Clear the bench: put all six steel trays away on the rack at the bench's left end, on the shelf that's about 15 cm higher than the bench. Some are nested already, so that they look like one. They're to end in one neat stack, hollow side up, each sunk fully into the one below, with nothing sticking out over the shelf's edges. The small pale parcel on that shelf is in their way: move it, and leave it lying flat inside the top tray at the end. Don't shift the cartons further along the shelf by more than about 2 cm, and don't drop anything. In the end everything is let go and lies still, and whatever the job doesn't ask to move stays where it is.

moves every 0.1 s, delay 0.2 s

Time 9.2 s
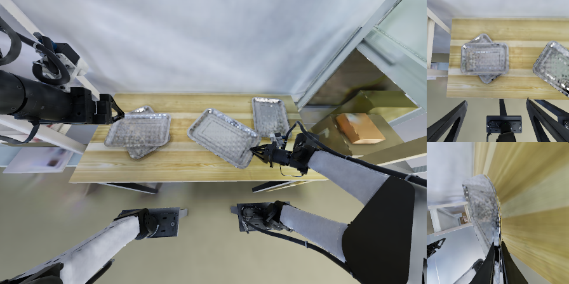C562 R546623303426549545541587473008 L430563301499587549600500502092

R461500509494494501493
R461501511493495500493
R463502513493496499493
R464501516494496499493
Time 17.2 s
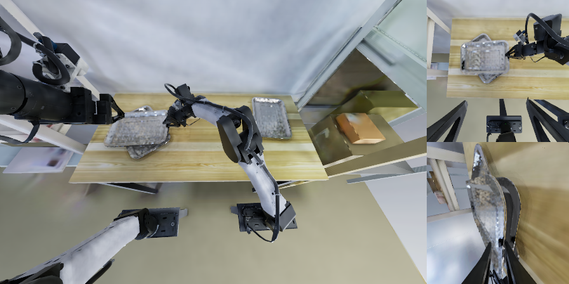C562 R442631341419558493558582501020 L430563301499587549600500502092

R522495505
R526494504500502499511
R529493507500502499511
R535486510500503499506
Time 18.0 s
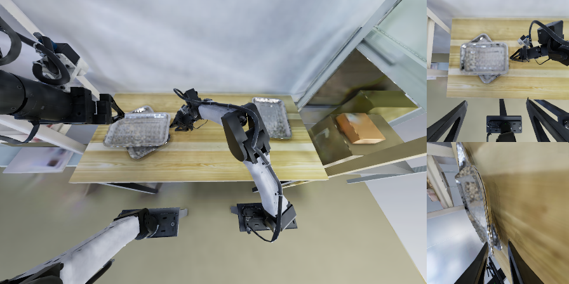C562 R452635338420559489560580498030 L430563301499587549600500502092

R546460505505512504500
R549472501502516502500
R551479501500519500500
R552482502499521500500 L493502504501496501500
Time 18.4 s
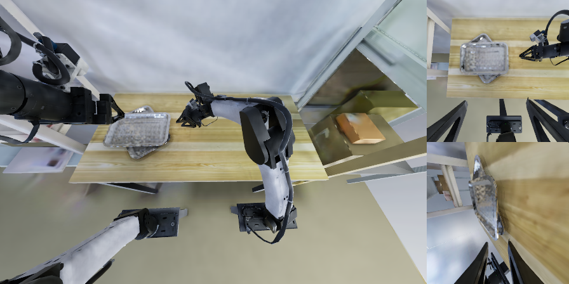C562 R463625338417556497556583499030 L430563301499587549600500502092

R552482503499523499500 L486504509502492503500
R553482503499523499500 L476507515504486505500
R553483503499523499500 L468511516504481506500
R553484504500523500500 L462513516504478506500
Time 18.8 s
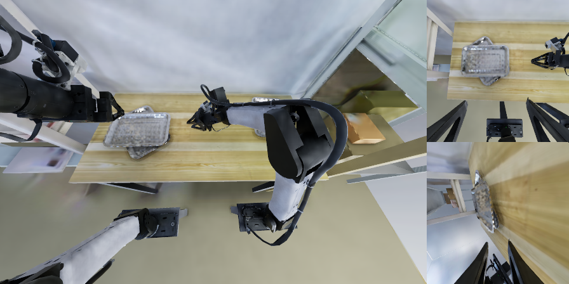C562 R477622335417555511554584490030 L429563304496585552600502504092

R554486504500524500500 L459514515503476506500
R554488503500524499500 L459514515503476506500
R554489502499524499500 L458515516503475507500
R554489502500524499500 L457516516503475507500
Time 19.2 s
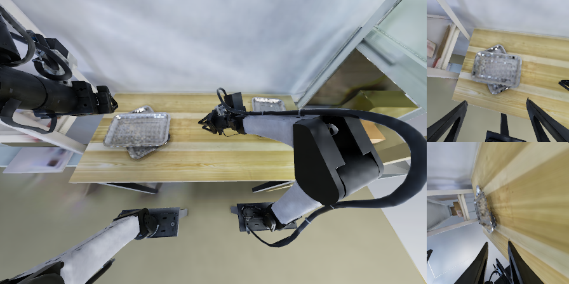C562 R491619333420555526551584480030 L419566311481580557597507523092

R554490502500524500500 L457516515503475507500
R554491502500524500500 L457516514503474507500
R554493501500524500500 L457515514503474507500
R554494501500524500500 L456515513504474507500
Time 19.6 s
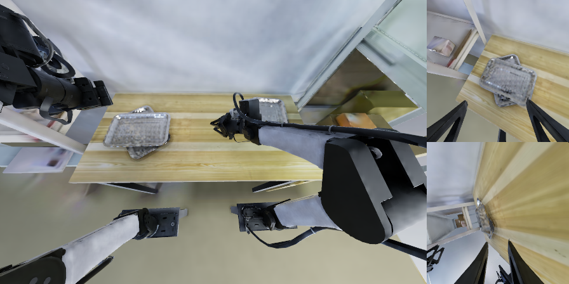C562 R505618330427555541546584471030 L408569319463574556589512544092

R554495500500523500500 L456515513504474507500
R555496500501523500500 L456515511504474507500
R555496499501523499500 L457515512504474507500
R554498499501523499500 L456512512505474508500
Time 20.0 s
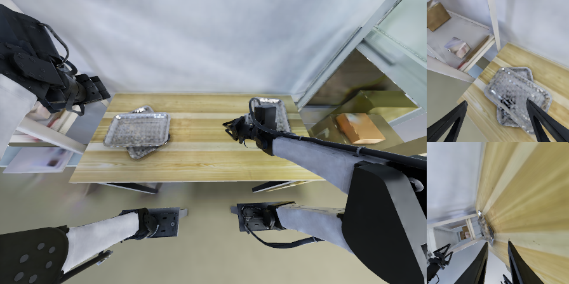C562 R519617328436555555540584462030 L397573326446568550576514563092

R554499498501523500500 L456508513506474508500
R555501497500524500500 L455502513508474509500
R555502497500524500500 L455497514510474510500
R554501497500523500500 L454497511509474510500
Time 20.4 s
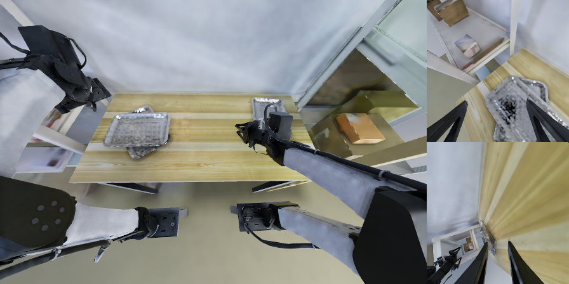C562 R533618326448554566532584456030 L386580333432563538560516579092

R554502496500523500500 L453498509509475510500
R554503495500523500500 L452498507509475510500
R554504495501523500500 L452498505509476510500
R554504494501523500500 L452498503509476510500
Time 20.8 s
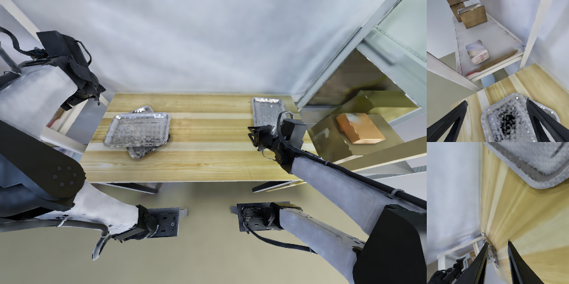C562 R547619325461554575522584451030 L374583339420555526540514591092

R554505493500523500500 L452498501508477510500
R553505492500522500500 L452499499508477509500
R552504492500522499500 L455499498507478509500
R539503494500517500500 L467498496506483507500
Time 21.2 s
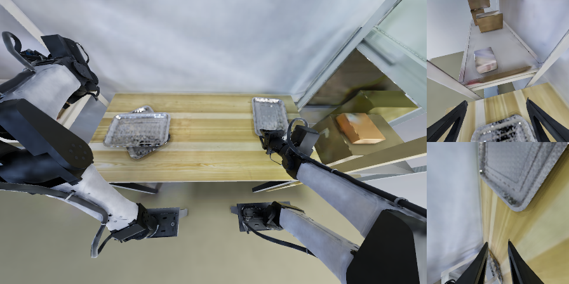C562 R561621323477553581512585448030 L360585343412547512519510598092

R535502494500516500500 L474498496505486507500
R534503494500515500500 L479496496504488506500
R535506492499515500500 L479497497504489506500
R530506493499513500500 L481500496503490504500
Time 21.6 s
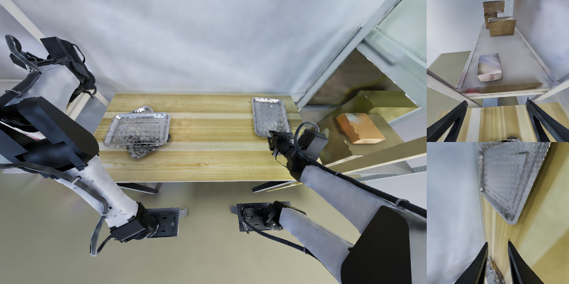C562 R571622322488552584505585448030 L351586344409542502504505600092

R526507493498512501500 L486500495501493503500
R524507493498511501500 L490499495501494503500
R523506493498511501500 L493497495501496503500
R521506493498511500500 L493498496501496503500
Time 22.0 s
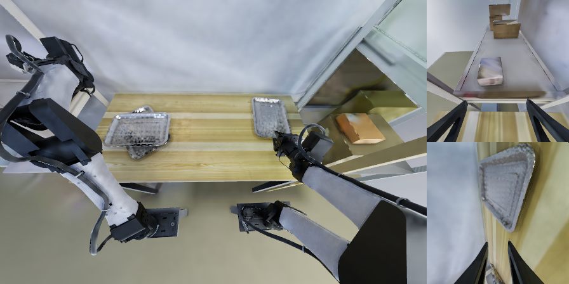C562 R577622321495552585501586448030 L347586344408540497498504600092

R521506493498510500500 L493499496500496502500
R521506493498510501500 L493499495500496502500
R521506493499510501500 L494500496500497502500
R517504494499509500500 L496500497
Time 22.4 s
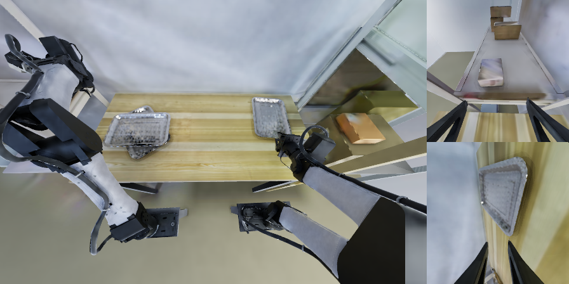C562 R581623321499552585499585448030 L347585344408539496497503600092

R514505494498508501500 L498501499
R513505494498507501500
R512504494498507501500 L500502501
R512504494498507501500
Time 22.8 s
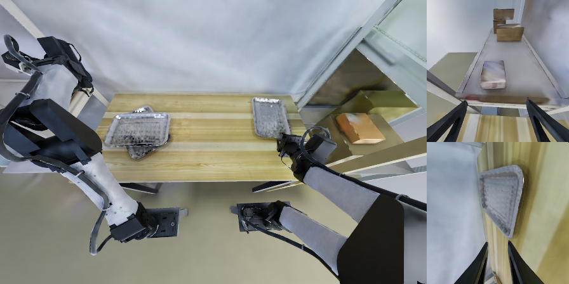C562 R582623321501552586498586448030 L346585343407537494494503600092

R512504494498506500500
R510504495498505500500
R506503496499503500500
R503501498
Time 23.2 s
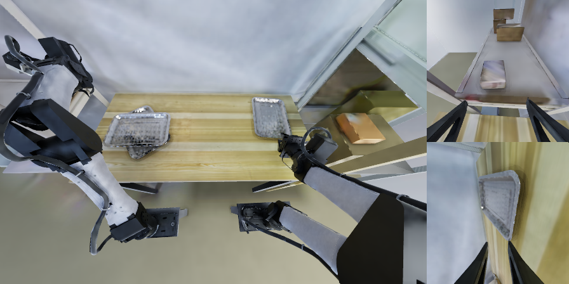C562 R584623320504552585496585448030 L345585343407537494494503600092

hold
hold
hold
R501509504 L496510498500499499500
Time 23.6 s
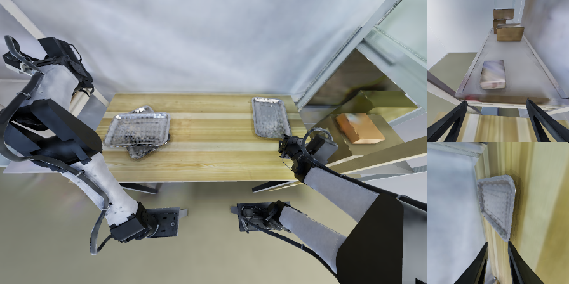C562 R585624319505553585494585447030 L345585343407537494494503600092

R501518508 L491519496500498499500
R501531509 L487529493499497499500
R500537509498501502500 L485537490498496498500
R499533510 L484535490497497498500
R498528510497500501500 L484529492498498498500
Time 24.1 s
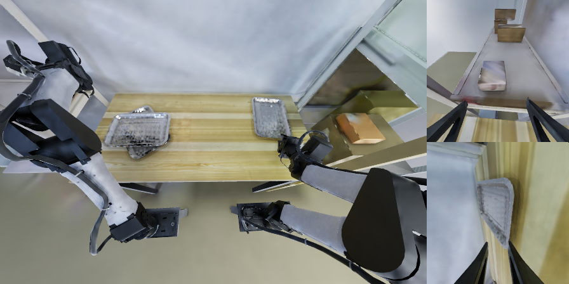C562 R587630322507551586495586449030 L342589343407536493492500600092

R496521512 L484520493498499498500
R496516516 L483516494497500498500
R498507522 L482514496497501498500
R499502526 L481511497497502498500
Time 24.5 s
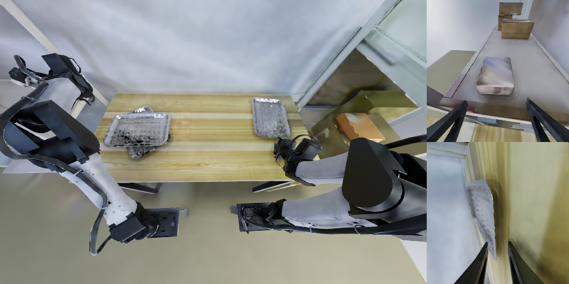C562 R588640323508554584492584446030 L336596340407536489488500599092

R499503526 L480505499498502498500
R498503525 L479500500
R498503525 L479496501
R498503524 L479497500
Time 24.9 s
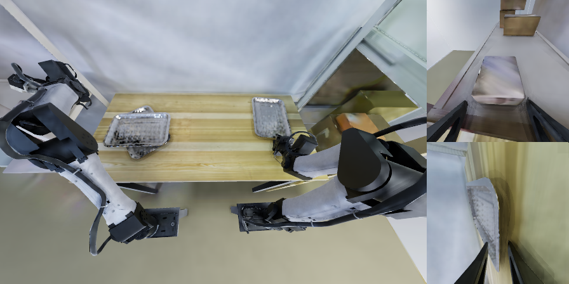C562 R589640330508553585494585448030 L330600338408537488487502599092

R497504518 L479499500499503499500
R496504512 L479500500499503498500
R496504508 L486500502499503498500
R496504507 L494499503
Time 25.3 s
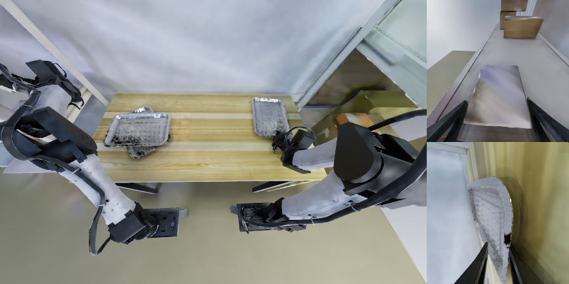C562 R590640335508552585494585448030 L323599337408537488487502599092

R495504507499499501470 L499498504
R495504507499499501470 L501497504
R497497508502499500491 L501497504
R499496506502499500495 L501498504
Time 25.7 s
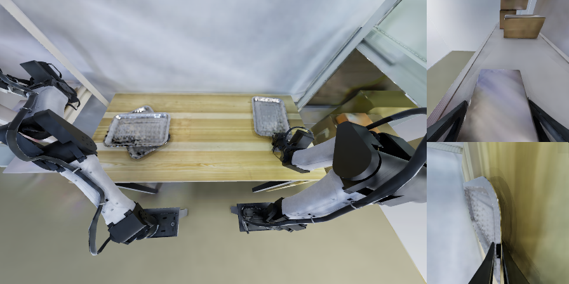C562 R589642335508555583493584446008 L320600337408537488488502599092

R499496504502499500495 L501498503
R499496504502499500495 L501499502
R499496503 L501501502500500500463
R499496503 L501500501500500500463
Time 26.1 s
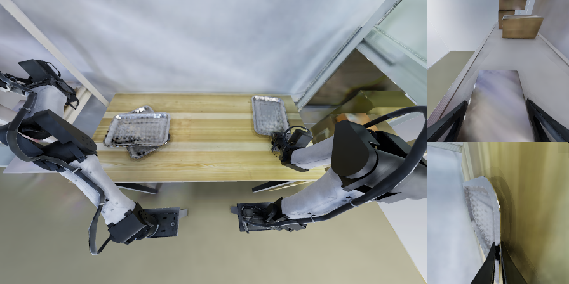C562 R589643336508554584493584446007 L320599338408538489489502599092

R500496502 L501500501500500500480
R500496502 L501500501500500500481
R500497502 L501500501500500500481
R500497502
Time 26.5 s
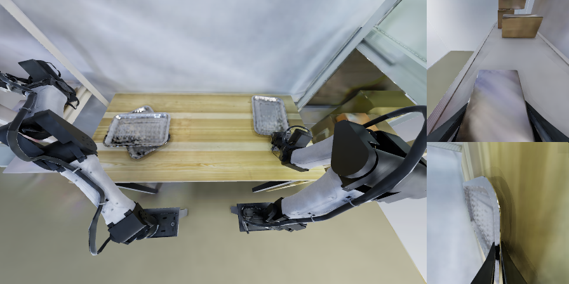C562 R589643336508554584493584446007 L320599338408538489490503599075

R500497501
R501486501
R501475500
R500462500503500499495 L500493501500500502490
R501454500505500499495 L501486503
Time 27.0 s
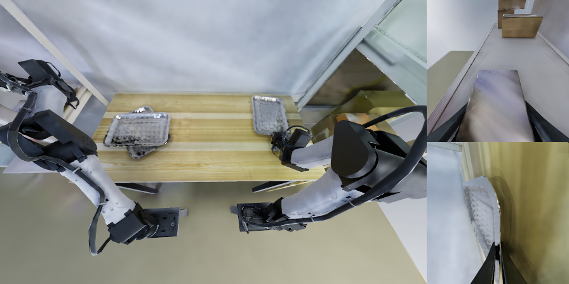C562 R588642336507555583493583445007 L320599338408538489490503599075

R502450502507500498495 L503479505500500504490
R502450503507500498495 L504473505500500506490
R503462504507500498495 L510472506500500506490
R503473504506499499495 L513472507500501506490
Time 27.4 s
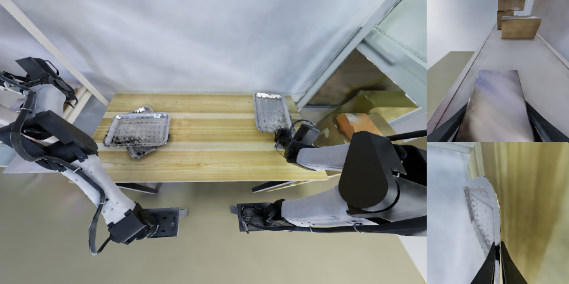C562 R588632335507555583492583445007 L320597338408537490490503599075

R502484502504499499495 L514469507501501507490
R502487501503499499495 L512470503501500506490
R502487502503500499495 L512472498499500505490
R502487501503500499495 L511468496500499505490
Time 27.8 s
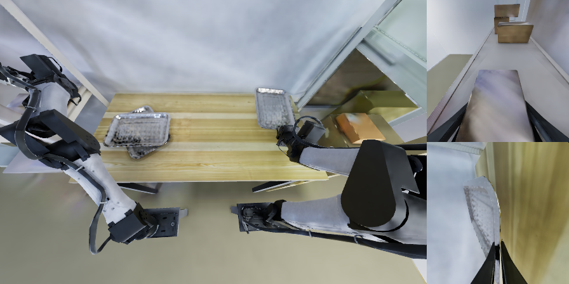C562 R588628335507553584493585447007 L322595342406534491492503600075

R502488502503500499495 L511466496501499505490
R502490502 L512461496502500506490
R501495501 L512460497503500506490
L512459496503500506490
